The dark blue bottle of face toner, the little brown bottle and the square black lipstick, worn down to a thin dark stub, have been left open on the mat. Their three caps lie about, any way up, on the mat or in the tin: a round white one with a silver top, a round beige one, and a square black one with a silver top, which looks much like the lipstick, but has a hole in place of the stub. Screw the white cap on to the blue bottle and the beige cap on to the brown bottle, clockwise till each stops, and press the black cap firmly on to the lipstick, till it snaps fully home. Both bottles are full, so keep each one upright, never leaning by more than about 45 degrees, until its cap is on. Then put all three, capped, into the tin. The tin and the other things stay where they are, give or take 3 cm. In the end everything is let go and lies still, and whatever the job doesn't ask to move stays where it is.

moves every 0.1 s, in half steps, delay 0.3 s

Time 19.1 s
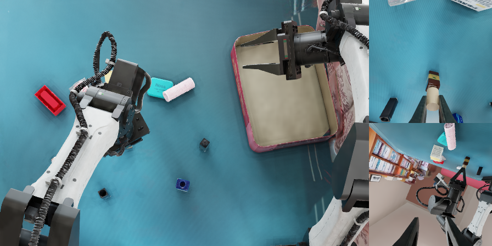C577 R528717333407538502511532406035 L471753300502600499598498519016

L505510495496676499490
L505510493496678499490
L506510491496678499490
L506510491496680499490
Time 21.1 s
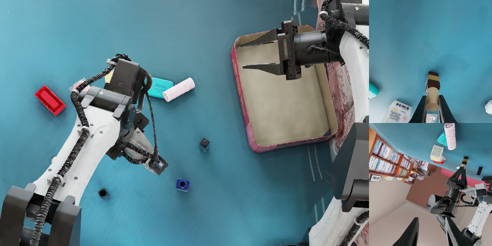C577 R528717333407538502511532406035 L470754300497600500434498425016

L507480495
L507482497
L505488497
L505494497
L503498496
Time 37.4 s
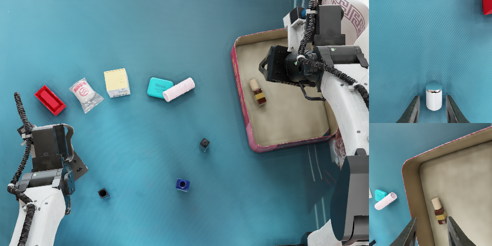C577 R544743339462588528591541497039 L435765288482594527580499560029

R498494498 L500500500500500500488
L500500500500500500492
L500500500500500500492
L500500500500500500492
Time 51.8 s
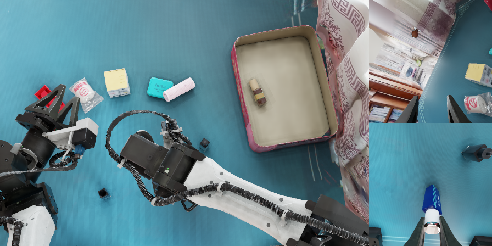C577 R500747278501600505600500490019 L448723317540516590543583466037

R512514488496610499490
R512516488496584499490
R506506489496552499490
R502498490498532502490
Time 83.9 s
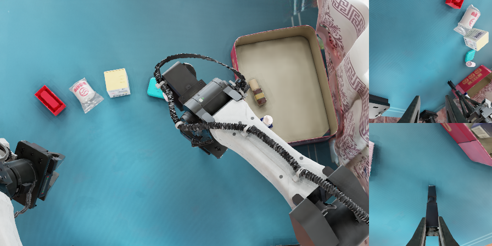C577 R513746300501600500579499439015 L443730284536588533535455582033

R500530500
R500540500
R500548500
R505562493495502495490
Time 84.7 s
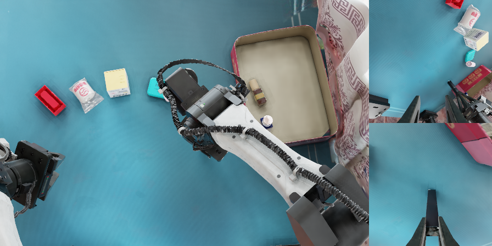C577 R513749300499600501579501439015 L443730284536588533535455582033

R523566474482502485490
R510540490491502492490
R495514503500502500490
R498498502
R500478500
R500480502
R498480502
R500482500
R500482500
R500482500
R500482500
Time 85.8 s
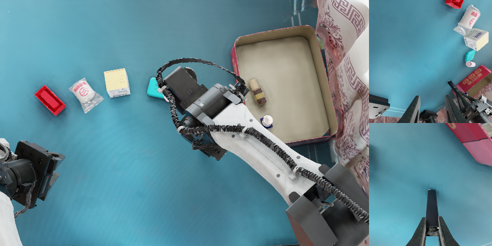C577 R513749300500600501579501439015 L443730284536588533535455582033

R500486500
R502492498
R503498496
hold
hold
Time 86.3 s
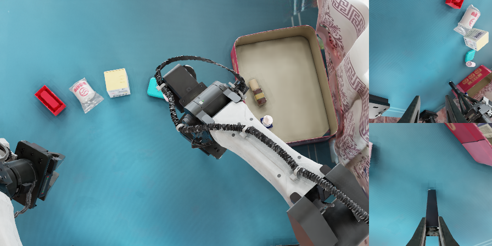C577 R513747300500600501579501439015 L443730284536588533535455582033

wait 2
R500486502
R500472502
R515446521500506502490
R532428538497512506490
R569412555491522506490
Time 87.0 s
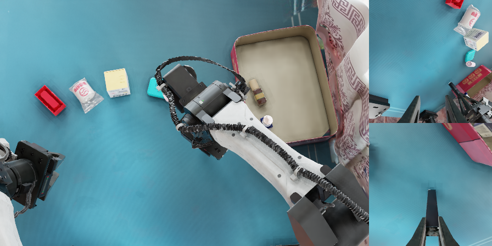C577 R513745300500600501579500439015 L443730284536588533535455582033

R597410558484526509490
R615412561487530514490
R618420566493532515490
R627450561502540513490
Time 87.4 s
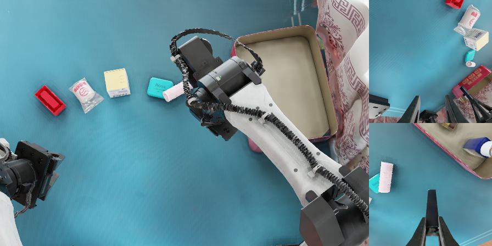C577 R524730314497600504567505426015 L443730284536588533535455582033

R633476561508548510490
R606540511500542500490
R572584474493534495490
R533602453491522492490
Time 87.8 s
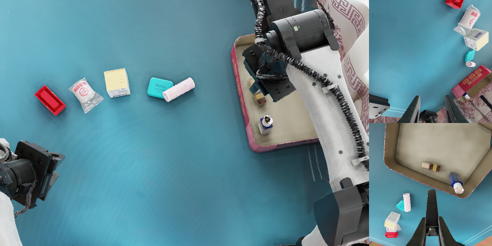C577 R548721325495600507544509411015 L443730284536588533535455582033

R521584461501518492490
R516550489514514492490
R514532502519512493490
R508526514519508495490
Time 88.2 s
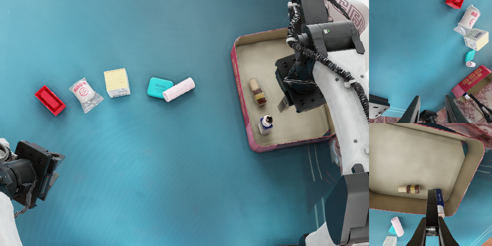C577 R555738315499600494533494406015 L443730284536588533535455582033

R506530513517504497490
R504530511514502499490
R502530511513502498490
R503528507510500500490
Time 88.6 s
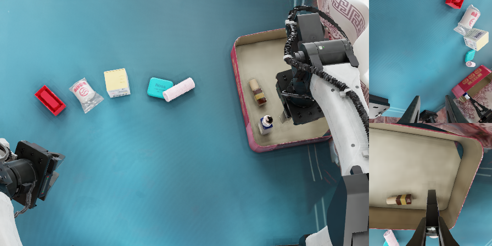C577 R556743314501600496529496405015 L443730284536588533535455582033

R501526504508500499490
R501520504508500499490
R501512506508500499490
R501508506508500499490
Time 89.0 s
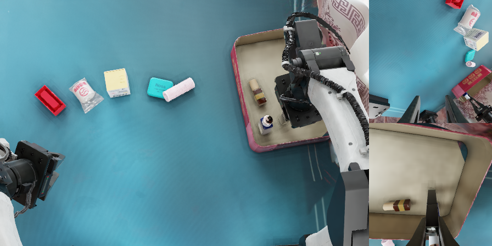C577 R556747314501600497529497404015 L443730284536588533535455582033

R501506504506500499490
R502506502506500499535
R502506502506500499535
R502504502506500499525
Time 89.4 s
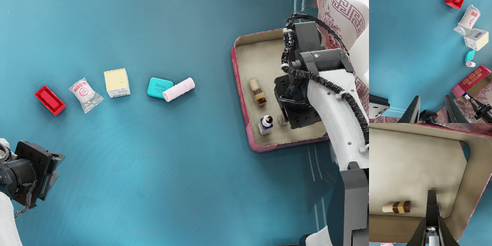C577 R556748314501600498529498404015 L443730284536588533535455582033

R501498504
R501494506
R501494504
hold
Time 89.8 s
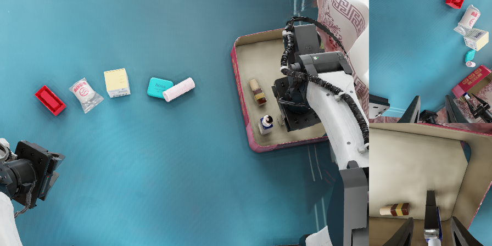C577 R557749314501600499529498404049 L443730284536588533535455582033

hold
hold
hold
R500488498
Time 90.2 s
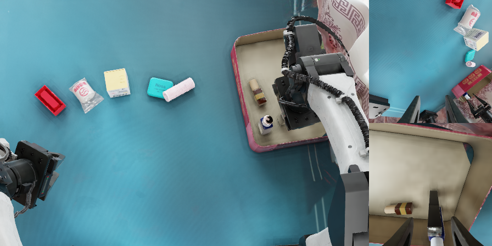C577 R557748315501600502529501404049 L443730284536588533535455582033

R500478498
R498446498
R498418498
R499402496
R502404488494500499500
R504432480490500498500
R504454478488500498500
R502474480488500498500
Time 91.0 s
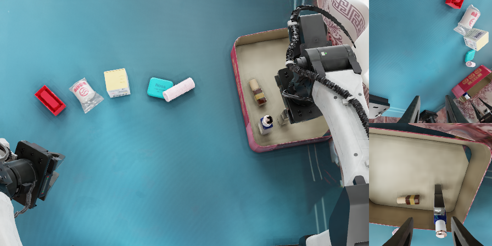C577 R556736317501600506529505404049 L443730284536588533535455582033

R501482484490500498500
R502486490494500499500
R501488492
R501488494
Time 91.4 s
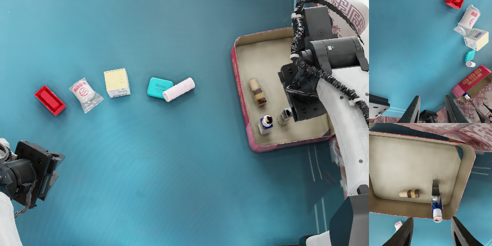C577 R557732316501600503529502404049 L443730284536588533535455582033

R501490496
R500496498
hold
hold
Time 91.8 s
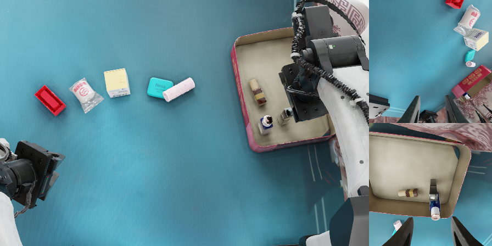C577 R557730315502600502529501404049 L443730284536588533535455582033

hold
hold
hold
hold
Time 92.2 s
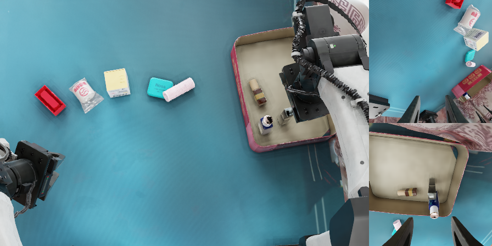C577 R557730315502600501529500404049 L443730284536588533535455582033

hold
hold
hold
hold
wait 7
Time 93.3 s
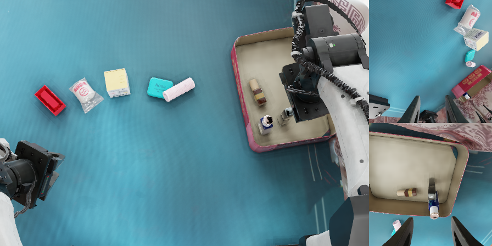C577 R557730315502600500529500404049 L443730284536588533535455582033

hold
hold
hold
hold
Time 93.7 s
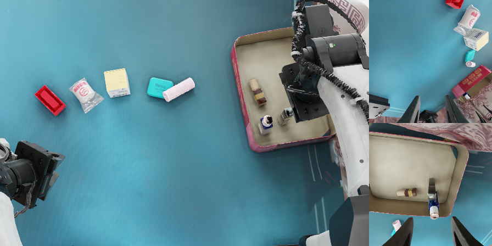C577 R557730315502600500529500404049 L443730284536588533535455582033

done
